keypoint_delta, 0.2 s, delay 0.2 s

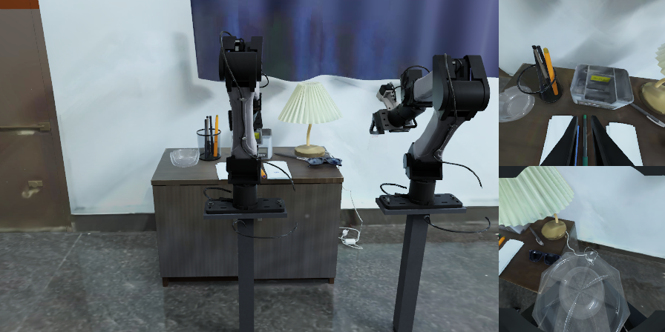R 410 378 1329, -25 59 77, 96 1 30, 60. L -24 389 1392, -11 57 82, 99 -3 15, 21. Camera 691, 0 35 94, 100 1 0

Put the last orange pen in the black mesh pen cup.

R500500500510500503489500497 L526514503514547459506550456
